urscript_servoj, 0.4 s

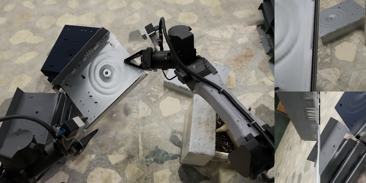R joints 30 117 116 -17 -51 47, 413 86 356, 12 98 -18, 48 -22 -85, 3. L joints -12 35 56 -44 27 25, 198 191 324, 71 -62 -35, -70 -68 -21, 42. Camera 21 -2 862, 48 9 -87, 5 -100 -8
servoj([0.5281, 2.0454, 2.0238, -0.2889, -0.8870, 0.8126]) # right
rq_move(246) # right
servoj([-0.2164, 0.6182, 0.9795, -0.7725, 0.4730, 0.4281]) # left
rq_move(138) # left

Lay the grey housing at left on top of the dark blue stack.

servoj([0.5273, 2.0398, 2.0277, -0.2891, -0.8880, 0.8090]) # right
rq_move(255) # right
servoj([-0.1057, 0.6553, 0.8857, -0.6761, 0.5915, 0.5130]) # left
rq_move(139) # left
